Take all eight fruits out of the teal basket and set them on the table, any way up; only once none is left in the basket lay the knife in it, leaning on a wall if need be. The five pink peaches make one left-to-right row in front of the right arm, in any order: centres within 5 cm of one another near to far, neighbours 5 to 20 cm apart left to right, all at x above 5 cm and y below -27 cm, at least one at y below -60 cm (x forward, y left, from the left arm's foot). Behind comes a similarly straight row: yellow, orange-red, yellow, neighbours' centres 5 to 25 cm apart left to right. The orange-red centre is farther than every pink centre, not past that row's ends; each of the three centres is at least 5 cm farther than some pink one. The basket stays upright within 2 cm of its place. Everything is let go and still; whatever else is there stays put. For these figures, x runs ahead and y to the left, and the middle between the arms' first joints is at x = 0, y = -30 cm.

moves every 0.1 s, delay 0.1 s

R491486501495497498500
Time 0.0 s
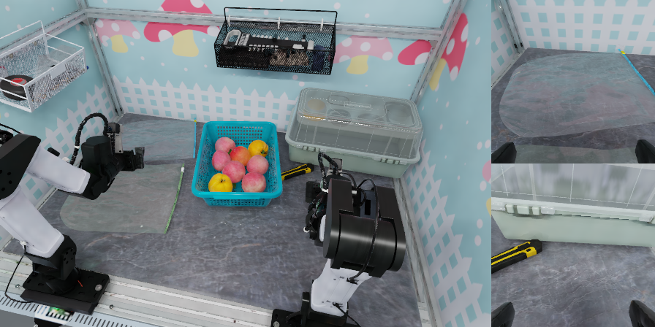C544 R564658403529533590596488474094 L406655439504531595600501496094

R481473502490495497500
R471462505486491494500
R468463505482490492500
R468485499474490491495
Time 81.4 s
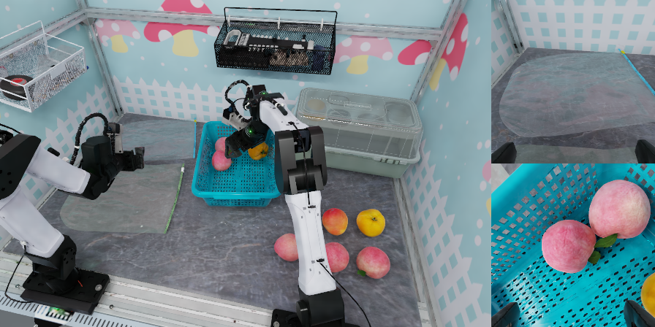C544 R491659439452585522563516576085 L406655439504531595600501496094

R494502504501498504500
R496502503500499503500
R498500502
hold
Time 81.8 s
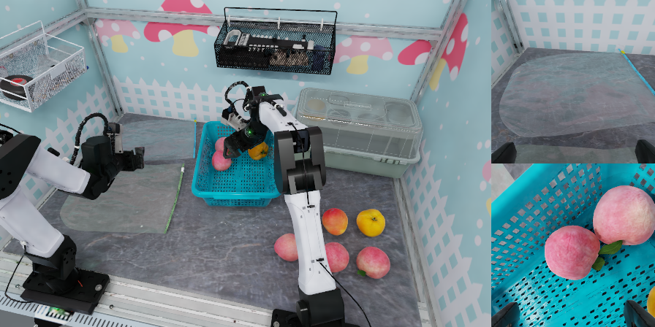C544 R489660440449583522562518577085 L406655439504531595600501496094

R501498501
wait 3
R493512504
R486525507501499500500
R484529508
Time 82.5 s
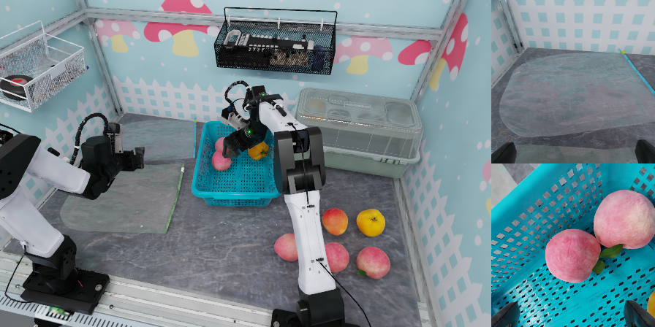C544 R489662441448582522561518577085 L406655439504531595600501496094

R481531507
R482528505
R485524506
R488520506
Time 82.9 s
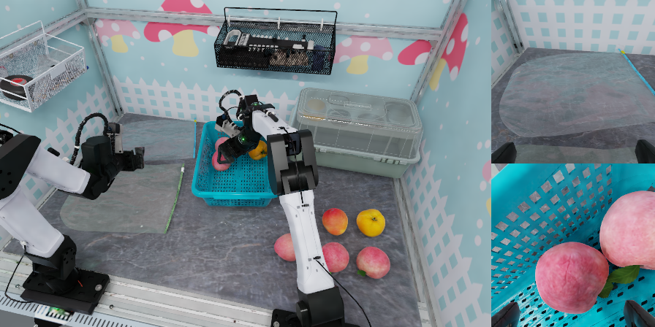C544 R483671443447582521560519578085 L406655439504531595600501496094

R492514506
R493510506
R494507506
R494508505
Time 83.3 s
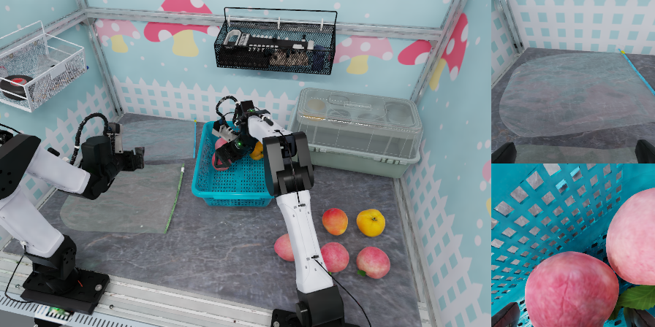C544 R481675444447582521560519578085 L406655439504531595600501496094

R494509504
R494511503
R495510503
R497508502
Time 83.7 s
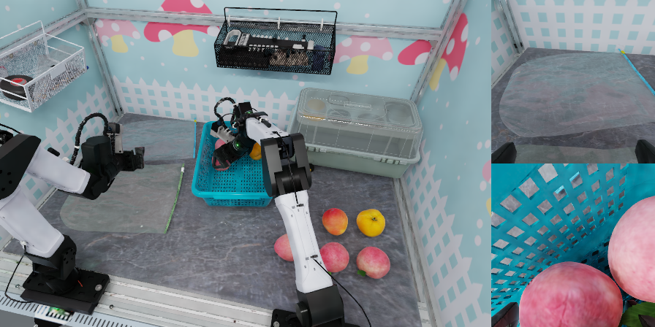C544 R479677445446582521560519578085 L406655439504531595600501496094

R498505502
R499503503501501498495
R499503502500501498495
R499504501500501498494
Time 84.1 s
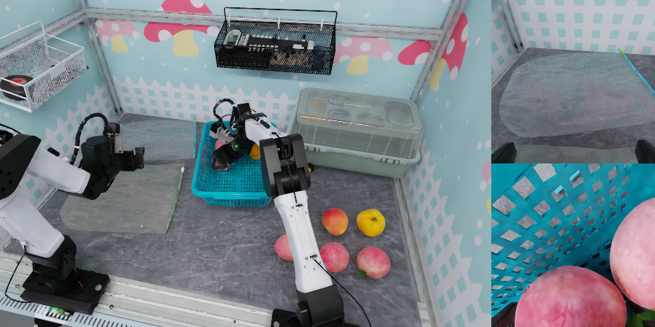C544 R478677445446581522560519578082 L406655439504531595600501496094

R500505500500501497494
R500505498499501497494
R500504498499500498494
R501503499499500499494
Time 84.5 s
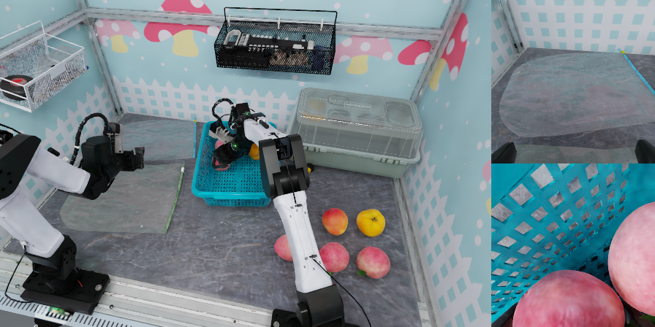C544 R478678446448582522561517578074 L406655439504531595600501496094

R502502499499500500494
R502500500500500500494
R501498500500500500494
R501498500500500500494
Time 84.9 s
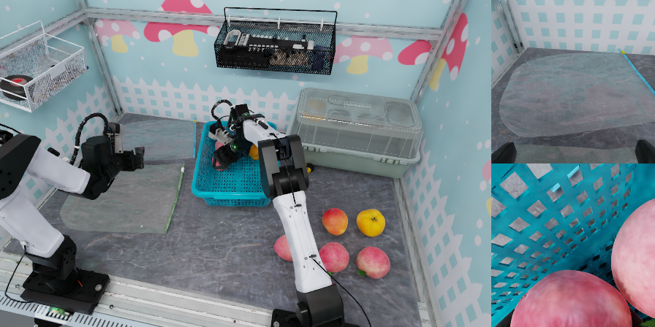C544 R478679445448583522561518578068 L406655439504531595600501496094

R501498500500500500494
R501498500500500500495
R501498500500500500507
hold
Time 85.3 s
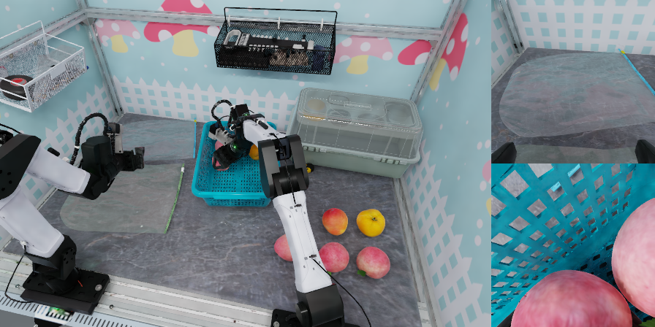C544 R478679445448583521561518577066 L406655439504531595600501496094

hold
hold
hold
R500488501
R500477501
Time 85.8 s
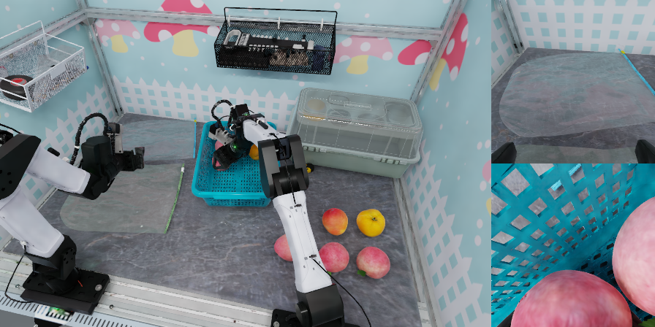C544 R478678445448583521561518577066 L406655439504531595600501496094

R500458500501502500500
R501446497500503500500
R506440481499508500500
R510433468499513500500
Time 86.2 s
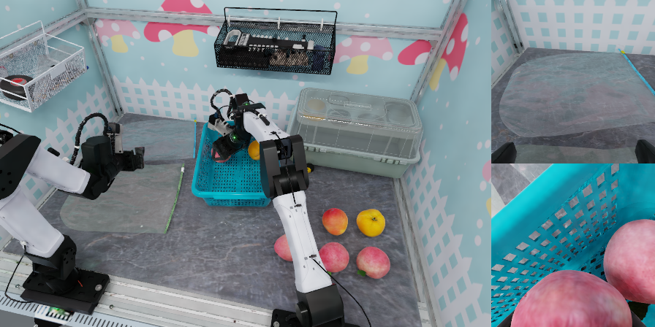C544 R478666446449582524562517576066 L406655439504531595600501496094

R513442457498514500500
R510445461503514501500
R508456466505513502500
R505473477504511501500
